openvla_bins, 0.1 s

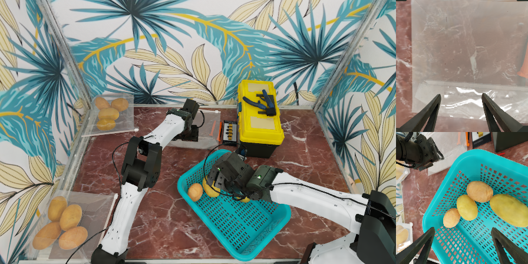R 82 168 813, -29 13 95, 89 41 22, 93. L -56 25 1067, 0 29 96, 100 5 -1, 70. Camera 875, 3 -63 -78

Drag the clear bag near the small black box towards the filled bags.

128 128 128 128 128 128 255 128 128 128 128 128 128 192
